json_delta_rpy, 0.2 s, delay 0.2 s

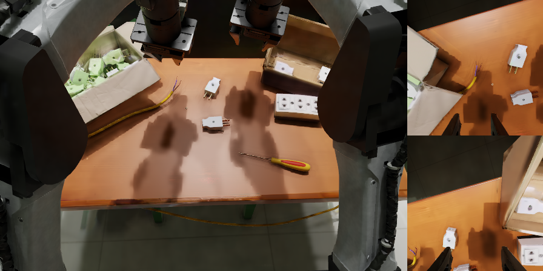R 481 -124 116, 20 1 -98, -30 -95 -7, 53. L 424 48 136, 18 0 -98, -26 -96 -4, 34. Camera 28 3 564, 46 -3 -89, -4 -100 1

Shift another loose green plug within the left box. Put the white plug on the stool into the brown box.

{"right": {"position": {"x": -5.2, "y": 21.8, "z": -6.7}, "rotation": {"roll": 0.5, "pitch": 1.0, "yaw": -1.2}, "grip": 0.58}, "left": {"position": {"x": 2.0, "y": 47.3, "z": -0.9}, "rotation": {"roll": 2.3, "pitch": -0.9, "yaw": 3.5}, "grip": 0.37}}
